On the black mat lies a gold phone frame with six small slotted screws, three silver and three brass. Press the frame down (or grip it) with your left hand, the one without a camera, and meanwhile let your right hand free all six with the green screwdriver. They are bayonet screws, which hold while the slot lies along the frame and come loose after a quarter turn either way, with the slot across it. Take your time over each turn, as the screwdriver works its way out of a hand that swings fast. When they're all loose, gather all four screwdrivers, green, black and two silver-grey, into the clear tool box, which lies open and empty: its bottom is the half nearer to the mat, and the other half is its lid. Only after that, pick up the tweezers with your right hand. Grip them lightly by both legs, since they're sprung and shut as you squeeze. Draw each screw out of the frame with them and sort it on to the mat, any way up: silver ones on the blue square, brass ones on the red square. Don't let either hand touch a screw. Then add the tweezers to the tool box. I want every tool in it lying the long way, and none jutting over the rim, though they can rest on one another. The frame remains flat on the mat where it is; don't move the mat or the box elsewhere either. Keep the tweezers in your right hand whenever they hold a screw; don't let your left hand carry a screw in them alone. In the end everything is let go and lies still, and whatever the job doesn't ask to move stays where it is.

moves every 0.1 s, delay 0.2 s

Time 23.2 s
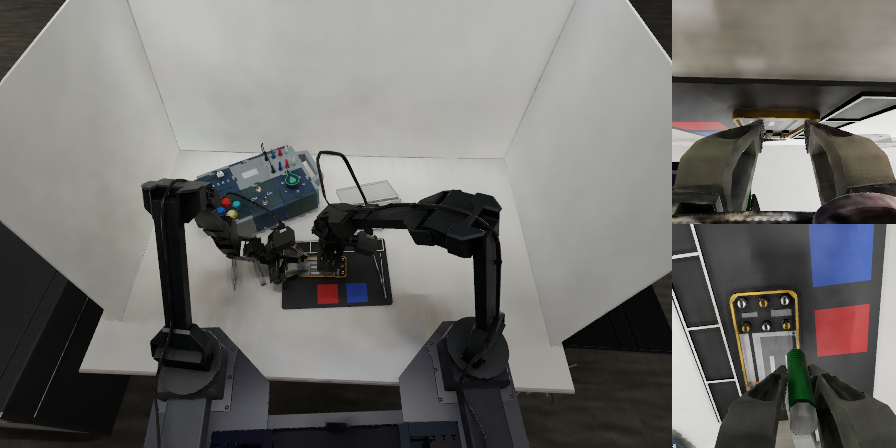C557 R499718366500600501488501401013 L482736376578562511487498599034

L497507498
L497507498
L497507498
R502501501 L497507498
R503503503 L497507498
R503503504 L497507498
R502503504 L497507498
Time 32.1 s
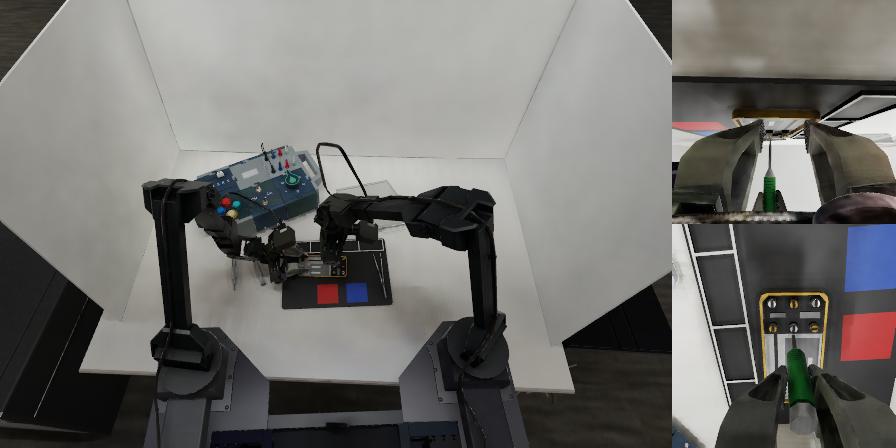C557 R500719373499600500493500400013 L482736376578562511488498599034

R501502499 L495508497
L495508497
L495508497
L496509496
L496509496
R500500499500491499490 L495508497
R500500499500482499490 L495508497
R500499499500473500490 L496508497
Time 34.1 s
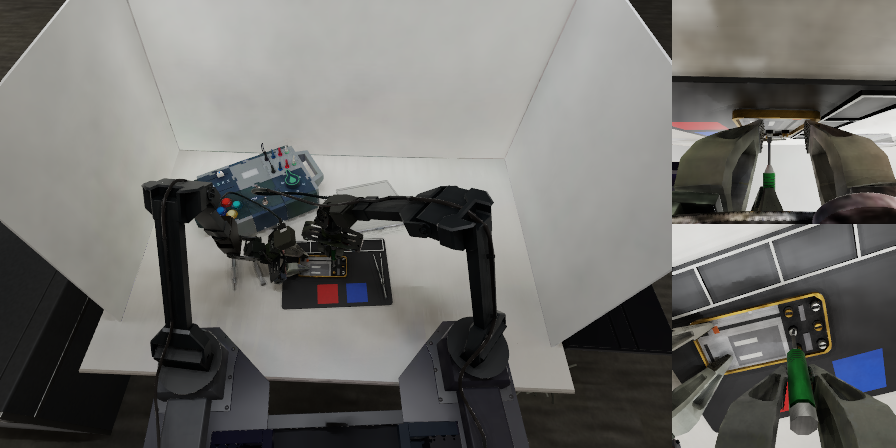C557 R501720372501600499597498475013 L482736376578562511488498599034

R499497501501494501490 L496508497
R499496501 L495508497
R498495502 L495508497
R498495501 L496508497
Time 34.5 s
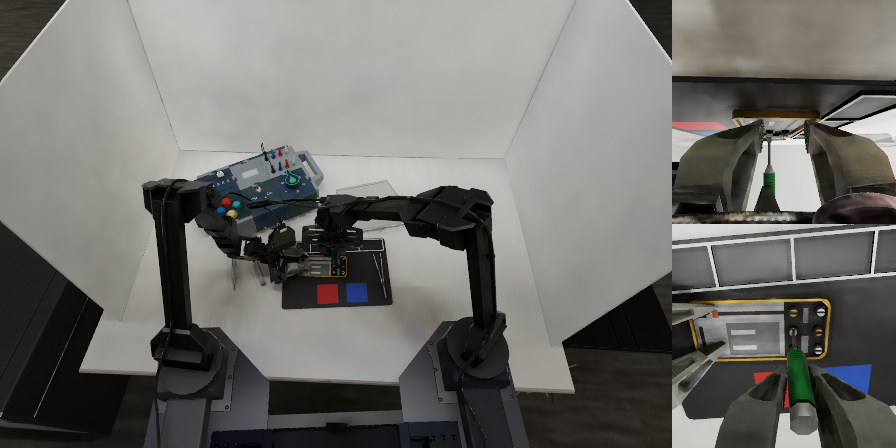C557 R501720372501600499600498493013 L482736376578562511488498599034

R498494501 L496508497
R498493501 L495508497
R498491501 L495508497
R498489502 L496508496
R498487502 L496508497
R497488504501505501490 L496508496
R497490504501510501490 L495508497
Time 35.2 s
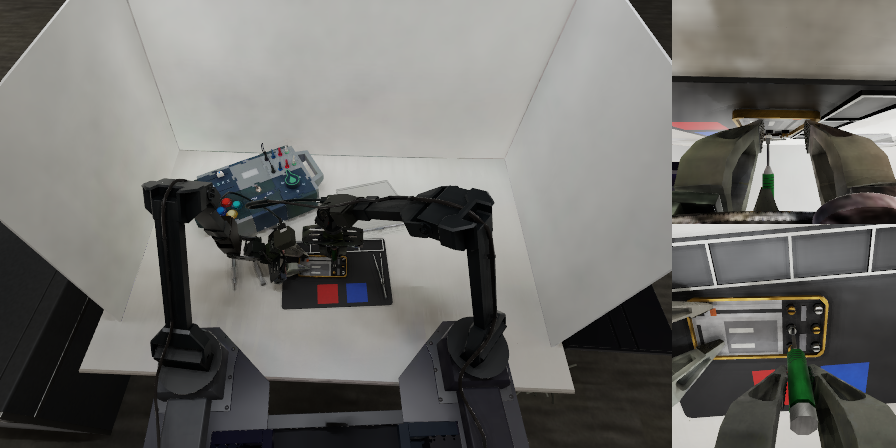C557 R502719372502600499600498493013 L482736376578562511488498599034

R495491507502527502490 L495508497
R494492510503541502490 L496508497
R493492512502549501490 L495508497
R494493512502551501490 L495508497
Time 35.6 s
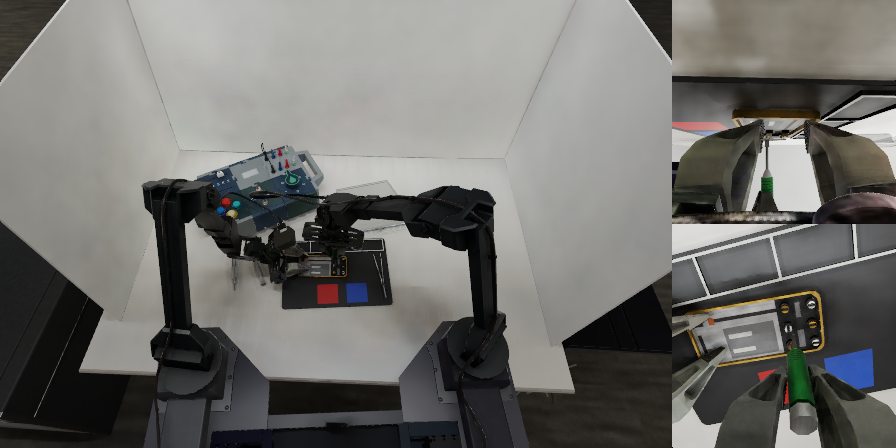C557 R502718372503600498595497470013 L482736376578562511488498599034

R495495511502552501490 L495508497
R496496511502552501490 L495508497
R495497511501551501490 L496508497
R496497511501551501490 L495508497
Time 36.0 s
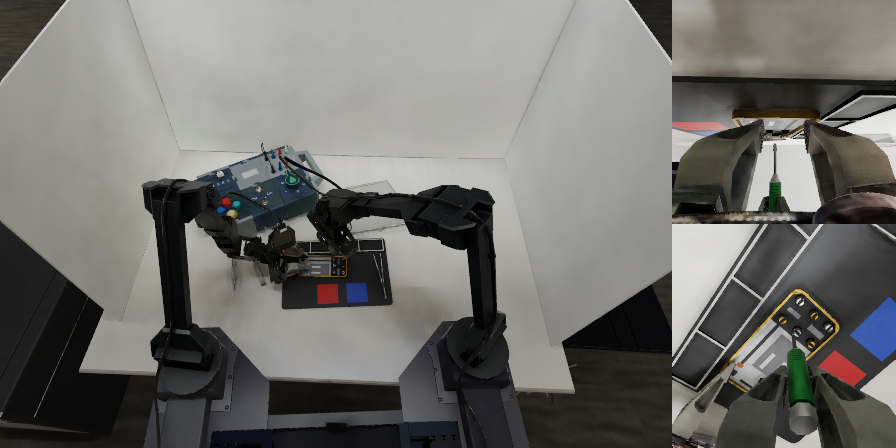C557 R500717374502600499556498417013 L482736376578562511488498599034

R497497509501546500490 L495508497
R496497508501541500490 L495508497
R498499506501525501490 L495508497
R500501505501511501490 L496508497
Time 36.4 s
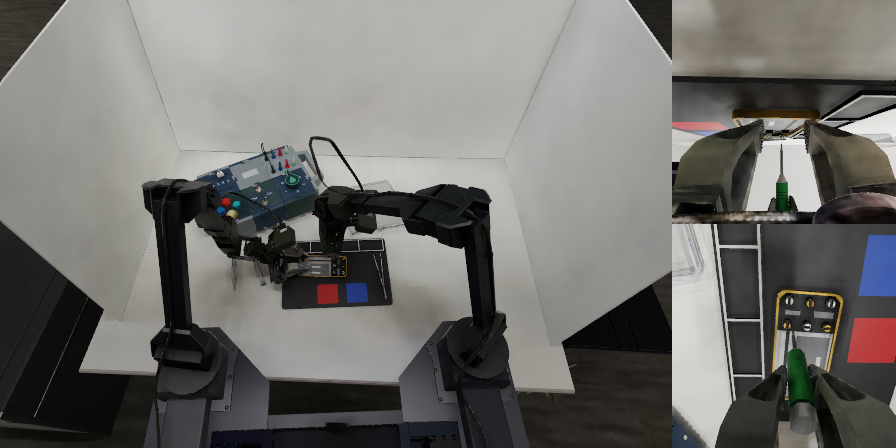C557 R499717377501600499496499400013 L482736376578562511488498599034

R502503504501504501490 L495508497
R504503502 L495508497
R504502500 L496508496
R503502499 L496508497
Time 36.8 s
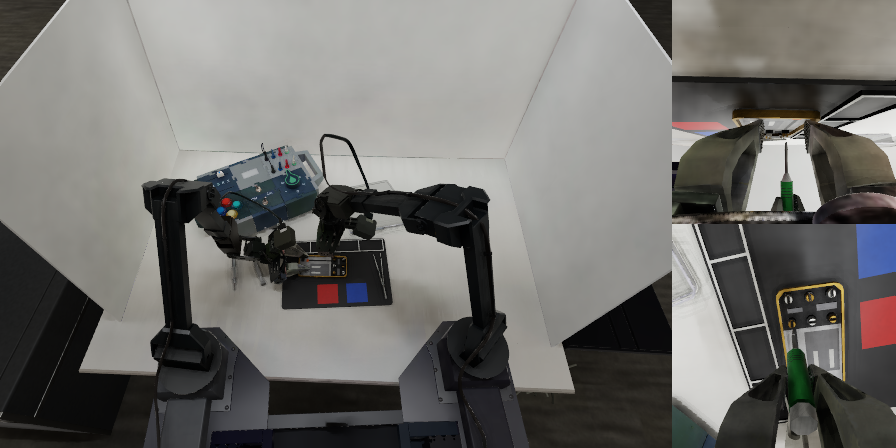C557 R499718378500600500480500402013 L482736376578562511488498599034

R502501499 L495508497
L495508497
R502500499 L496508496
R502500499 L496508497
L495509497
L495508497
L495508497
L496508497
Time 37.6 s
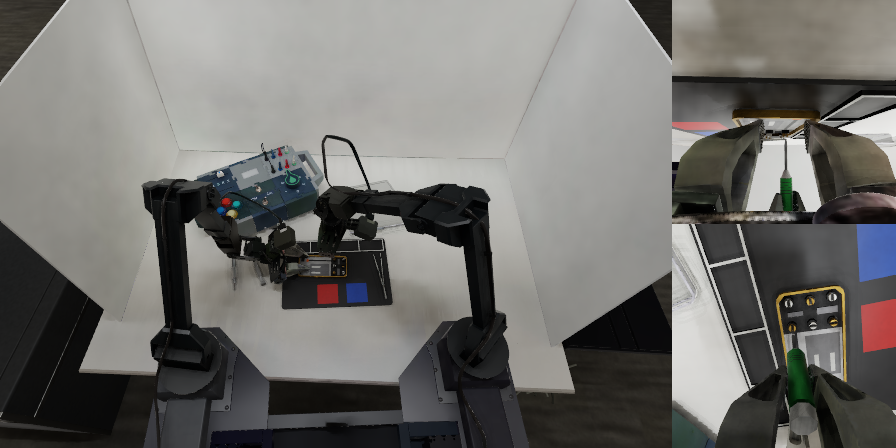C557 R500718378500600500479500402013 L482736376578562511488498599034

R500501501 L496508497
R501501501 L495508497
R501502500 L495509497
R501503500 L496509496
R501503500 L495508497
R501504500 L495508497
R501503499 L495508497
R501503499 L496508496
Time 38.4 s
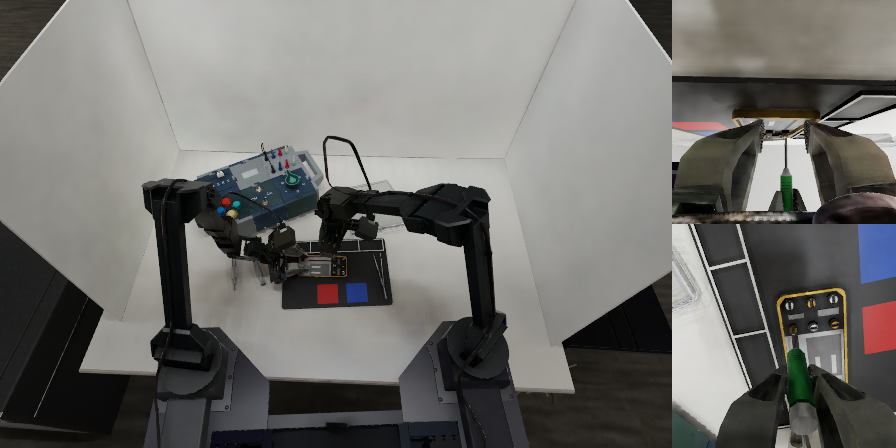C557 R500719378500600501479500402013 L482736376578562511488498599034

R500503499 L496508497
R500503499 L495508497
R501502499 L496508497
L496508496
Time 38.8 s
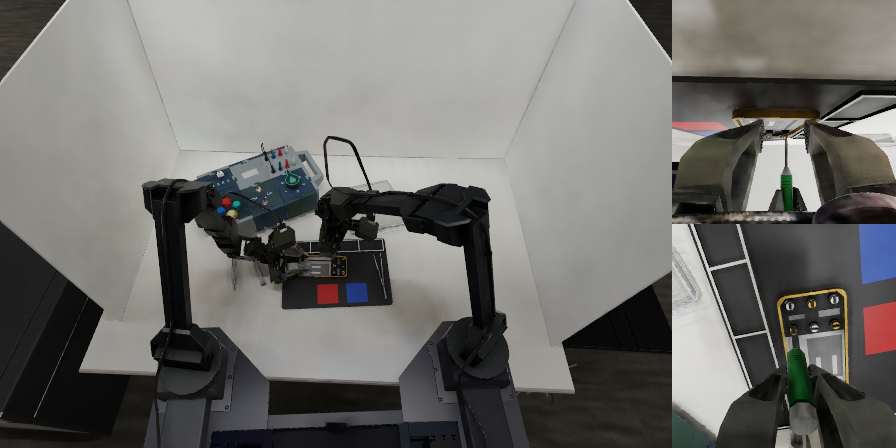C557 R500719378500600501479501402013 L482736376578562511488498599034

L495508497
L495508497
L496508497
L496508496
R499500500499491500490 L495509497
R499499500500483500490 L495509497
R499500500500476500490 L496508497
R499498501500471500490 L495508497
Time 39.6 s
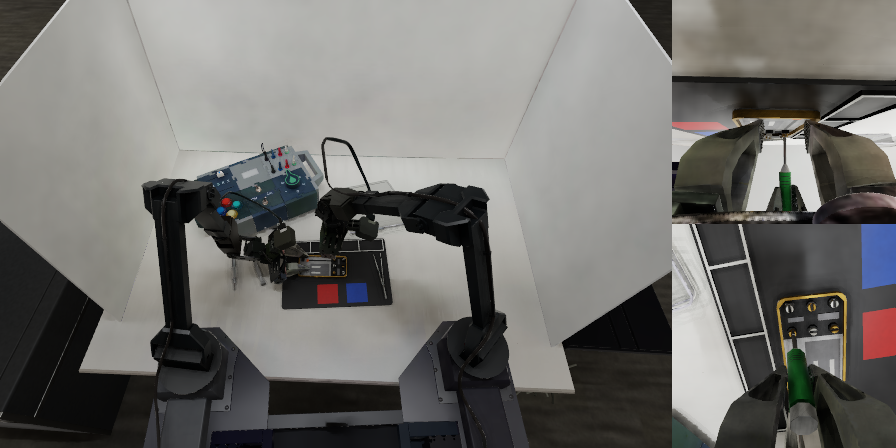C557 R501720378500600500486500401013 L482736376578562511488498599034

R498498501500467500490 L495508497
R498498501500464500490 L495508497
R498498501500462500490 L496508497
R498498501501460500490 L495508497
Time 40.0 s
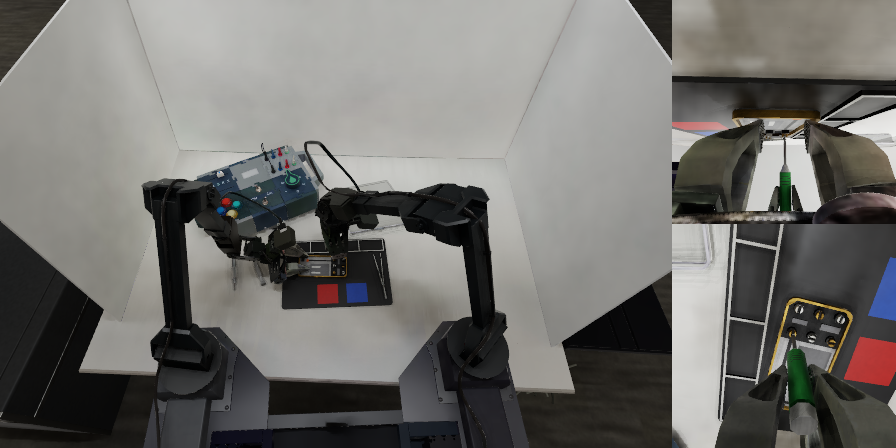C557 R501720378501600499525499403013 L482736376578562511488498599034

R497498501501460501490 L496508497
R498498501501460501490 L495508497
R499498501500461501490 L495508497
R499498501500462500490 L495508497
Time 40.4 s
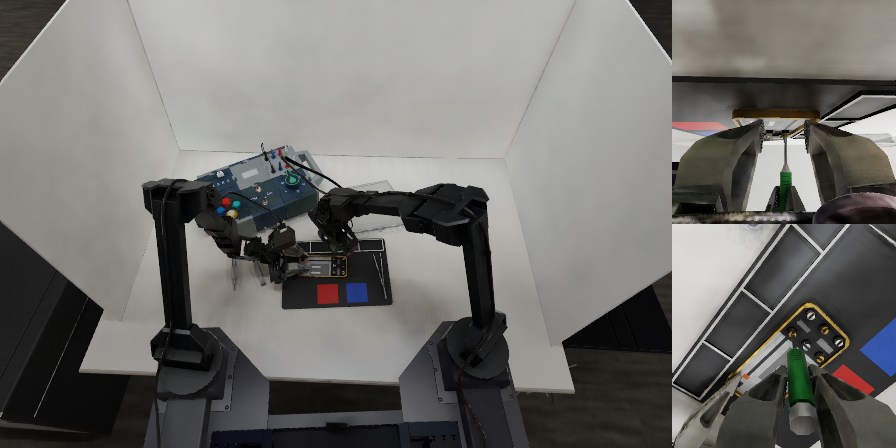C557 R501720377501600500570499428013 L482736376578562511488498599034

R499498501500465500490 L496508497
R499498501501467501490 L495508497
R498497502501472501490 L495508497
R498497502501476501490 L495508497
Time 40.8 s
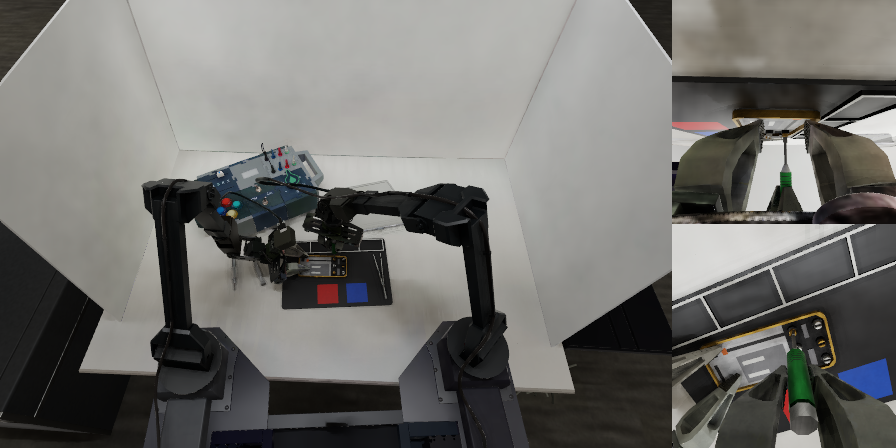C557 R501720377501600499595498469013 L482736376578562511488498599034

R499497501501486501490 L496508497
R498496501500494501490 L496508497
R498495502 L495508497
R498495502 L495508497
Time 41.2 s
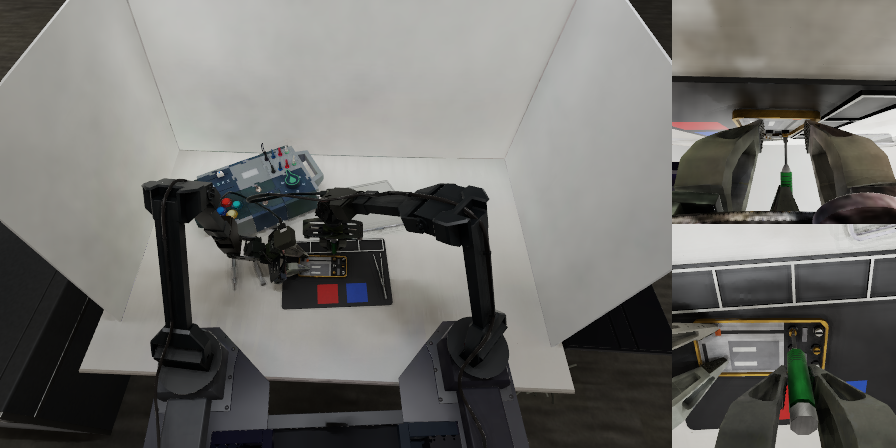C557 R502720377501600499600498495013 L482736376578562511488498599034

R497495502 L496508497
R497494502 L496508496
R497492503 L495508497
R497491503 L496508496
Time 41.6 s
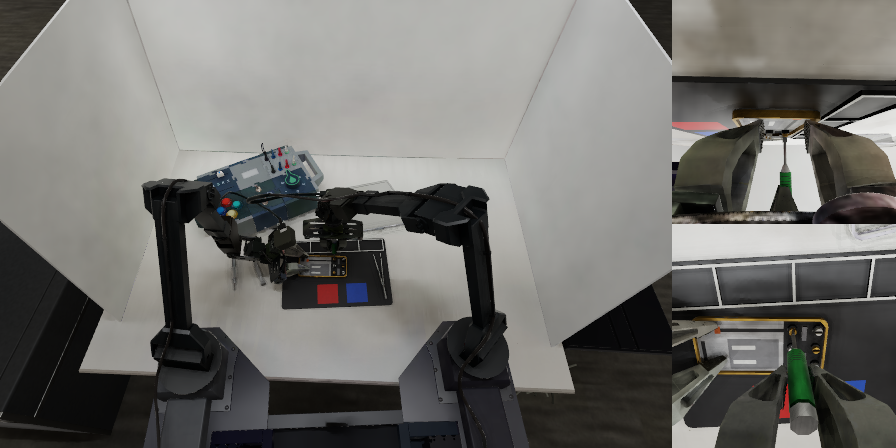C557 R502720377502600499600498496013 L482736376578562511488498599034

R497489503 L496508497
R497487504 L496508497
R497488503502505501490 L495508497
R497489503502510501490 L496508496
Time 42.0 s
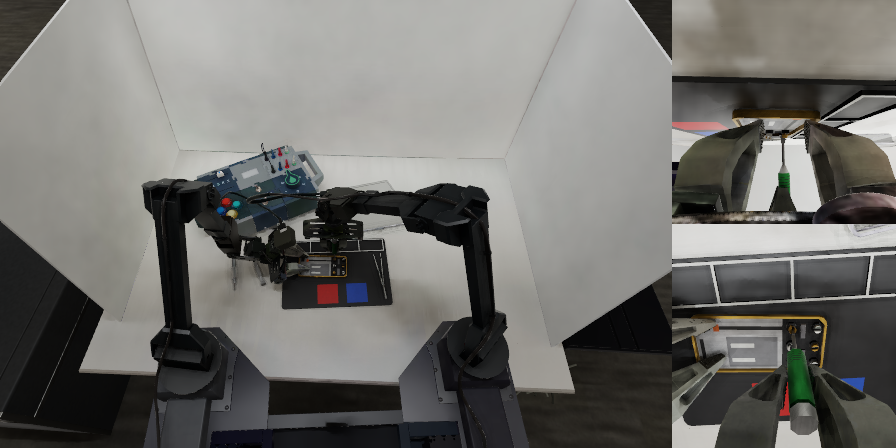C557 R502720376502600498600498495013 L482736376578562511488498599034

R497489499503525502490 L495508497
R498490495503538502490 L495508497
R499491493503546501490 L495508497
R499493490502547501490 L495508497
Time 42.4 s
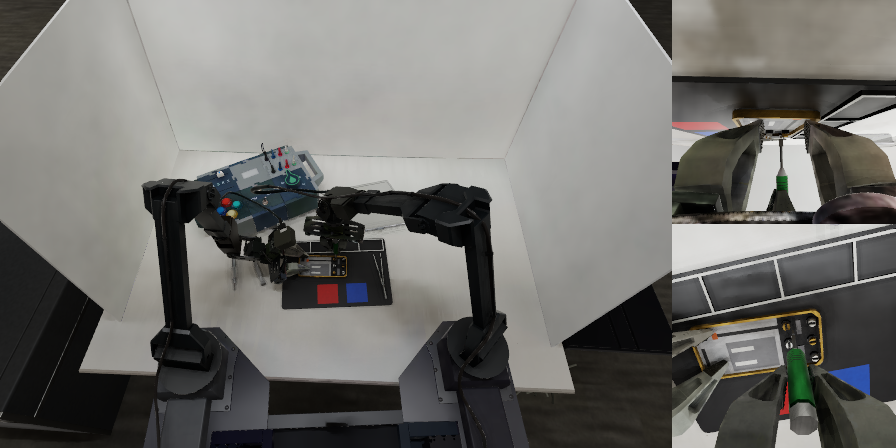C557 R503719376503600498596497473013 L482736376578562511488498599034

R499493489502547501490 L496508497
R499493488502547501490 L496508497
R499493488502547501490 L495508497
R500494488502547501490 L495508497
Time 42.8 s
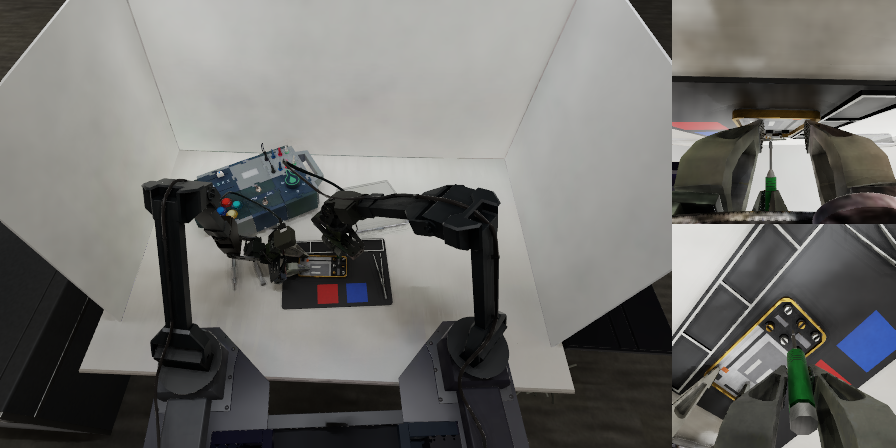C557 R504718372502600498561497421013 L482736376578562511488498599034

R500494489502542501490 L495508497
R499494490502537501490 L495508497
R500496494502522501490 L496508497
R500499497501509501490 L496508497
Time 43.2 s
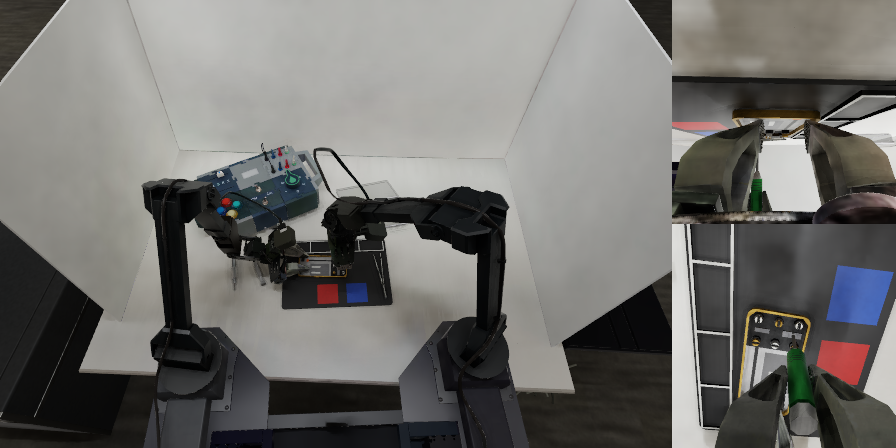C557 R505718369502600499506498400013 L482736376578562511488498599034

R500500499 L495508497
R501501500 L495508497
L495508497
L496508497
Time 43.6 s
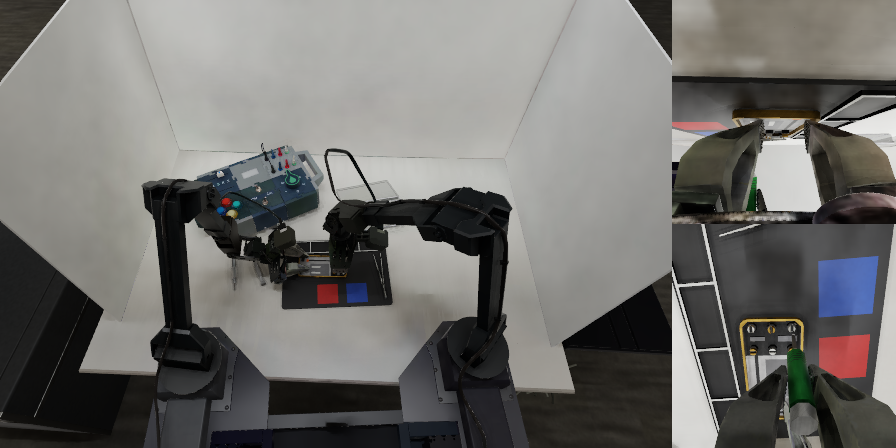C557 R506718367502600499493499400013 L482736376578562511488498599034

L496508497
R500498500 L495508497
R500498500 L495508497
R499498500 L495508497
R499498501 L496508497
L495508497
L495508497
L495508497
L496508497
L495508497
R500501500 L495508497
R501502500 L496508497
R502504500 L495508497
R502505500 L495508497
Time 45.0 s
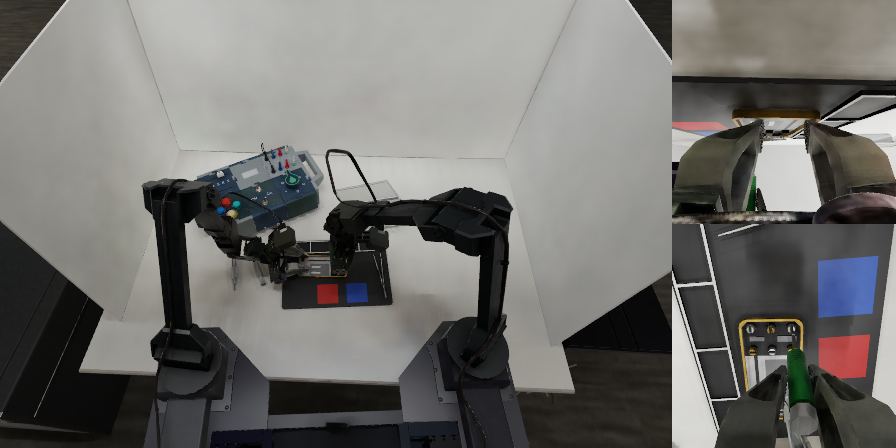C557 R506718367501600500493500400013 L482736376578562511488498599034

R502505499 L496508497
R502505499 L495509497
R502505498 L495508497
R502505498 L495508497
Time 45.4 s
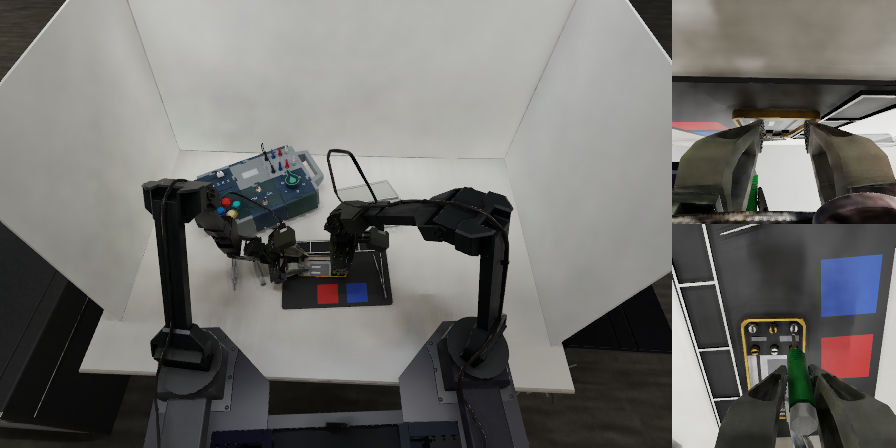C557 R506719368500600500492500400013 L482736376578562511488498599034

R502505498 L496508497
R502505498 L495508497
R502505498 L495508497
R502504499 L495508497
R501502499 L495508497
L496508497
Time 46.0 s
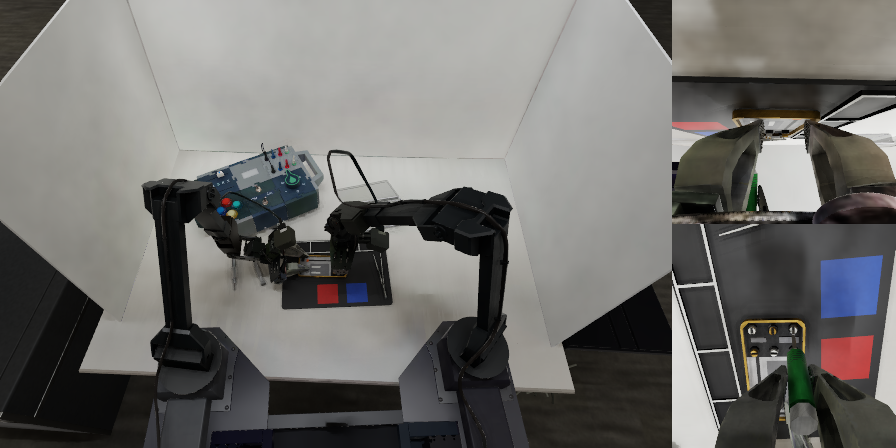C557 R506719368500600500492500400013 L482736376578562511488498599034

L495508497
L495509497
L496509496
L495508497
L495508497
L496508497
R500500500500491500490 L496508497
R500500500500482500490 L495508497
R500500500500473500490 L495508497
R500500500500468500490 L495508497
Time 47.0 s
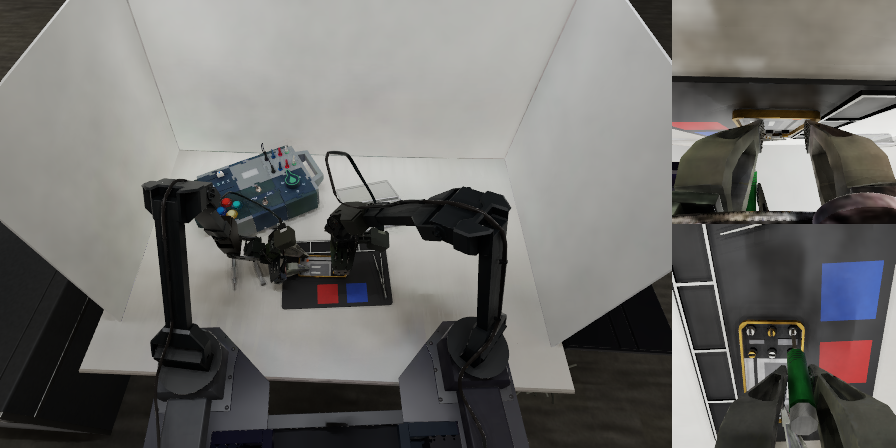C557 R506720367501600500499500400013 L482736376578562511488498599034

R500499500500464501490 L495508497
R500499500500462501490 L495508497
R500499500500460500490 L495508497
R500498500500459500490 L495508497
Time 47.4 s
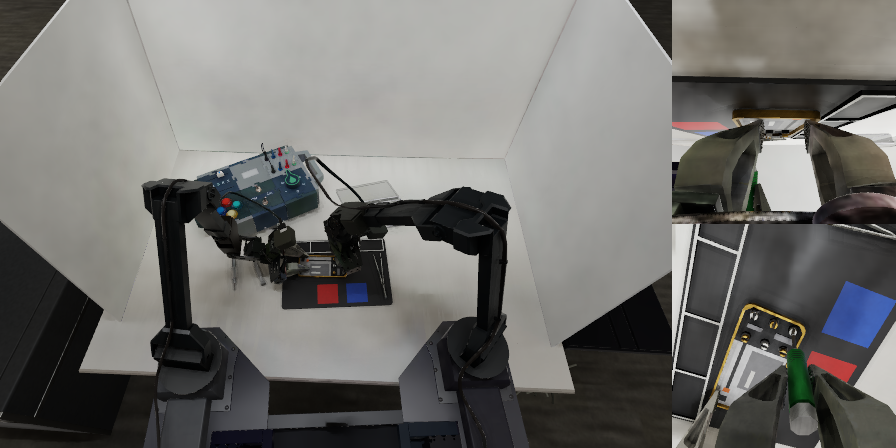C557 R506720367501600499541499409013 L482736376578562511488498599034

R500498500500459500490 L496508497
R500498500501459501490 L496508497
R499498501501462501490 L495508497
R500498501501464501490 L495508497
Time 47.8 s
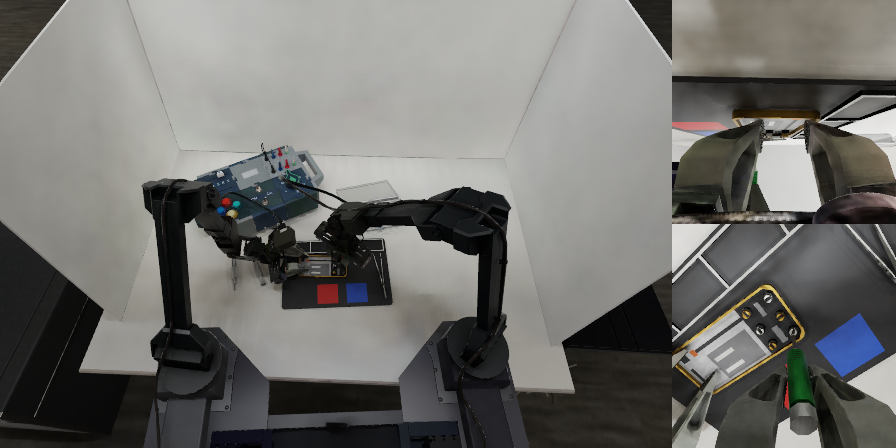C557 R507720367501600499582498443013 L482736376578562511488498599034

R500498501501470501490 L496508497
R499498502501474501490 L495508497
R499498502500485501490 L495508497
R498497502500494501490 L495508497
